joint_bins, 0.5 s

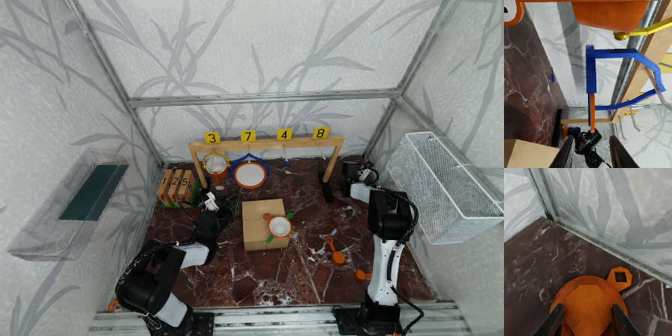R joints -6 133 87 5 39 32, 555 -466 40, 52 -68 -52, -81 -59 -5, 42. L joints -22 95 29 65 5 -89, 400 123 176, 88 -47 -1, 1 -2 100, 33. Camera -54 50 869, 65 1 -76, -2 -100 -3

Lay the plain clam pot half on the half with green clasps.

132 96 122 92 126 126 0 128 128 128 128 128 128 96
